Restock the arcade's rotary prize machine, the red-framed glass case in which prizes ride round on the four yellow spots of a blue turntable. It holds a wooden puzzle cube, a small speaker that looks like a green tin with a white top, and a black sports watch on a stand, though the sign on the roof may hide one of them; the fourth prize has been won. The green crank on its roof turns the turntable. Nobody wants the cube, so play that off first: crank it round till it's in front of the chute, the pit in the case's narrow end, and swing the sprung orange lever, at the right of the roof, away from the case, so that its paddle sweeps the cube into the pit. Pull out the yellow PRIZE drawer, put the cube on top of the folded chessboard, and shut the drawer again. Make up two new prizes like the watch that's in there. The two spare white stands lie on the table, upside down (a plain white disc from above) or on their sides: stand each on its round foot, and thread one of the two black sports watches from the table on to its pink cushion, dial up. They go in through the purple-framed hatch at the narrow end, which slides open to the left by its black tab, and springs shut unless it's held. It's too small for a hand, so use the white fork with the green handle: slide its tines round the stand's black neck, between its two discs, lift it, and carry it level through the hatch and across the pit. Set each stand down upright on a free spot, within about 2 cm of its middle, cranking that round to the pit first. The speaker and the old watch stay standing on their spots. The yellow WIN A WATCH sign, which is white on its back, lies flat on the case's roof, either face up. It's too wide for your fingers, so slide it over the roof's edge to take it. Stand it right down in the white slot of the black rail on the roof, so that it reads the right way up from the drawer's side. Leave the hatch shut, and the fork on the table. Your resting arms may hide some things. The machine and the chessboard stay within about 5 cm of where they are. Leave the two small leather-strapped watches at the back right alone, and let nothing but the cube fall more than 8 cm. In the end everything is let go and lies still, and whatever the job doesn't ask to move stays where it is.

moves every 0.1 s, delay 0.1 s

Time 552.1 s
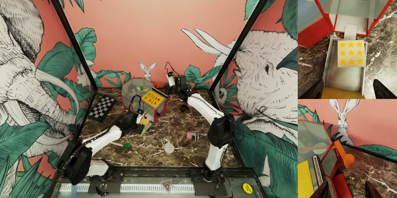C550 R532654418465550579592501540054 L486696355530578555586503450074

L510500510502497499500
L509498510502497498500
L508498510503497498500
L508498510503497498500
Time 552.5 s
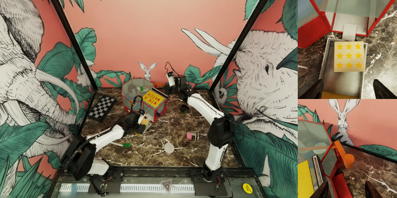C550 R532654418465550579592501540054 L488699356529579554587502450074

L507497510503497498500
L506496508502498499500
L504494508502498499500
L504493507503498499500
